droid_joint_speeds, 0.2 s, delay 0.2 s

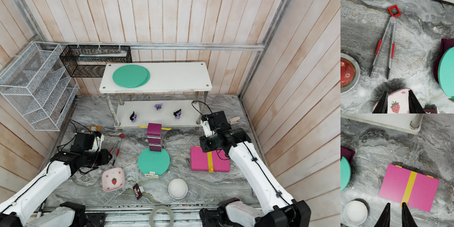R joints 15 67 61 -57 1 1, 270 -237 191, 44 10 -89, 24 -97 1, 17. L joints -12 63 37 -35 10 -19, 252 220 104, 43 -27 -86, 0 -95 30, 27. Camera -118 -57 882, 63 -2 -78, -2 -100 1

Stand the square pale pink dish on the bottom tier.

[0.00, 0.00, 0.00, 0.00, 0.00, 0.00, 0.81, 0.35, -0.09, -0.04, -0.45, 0.27, 0.21, 0.71]
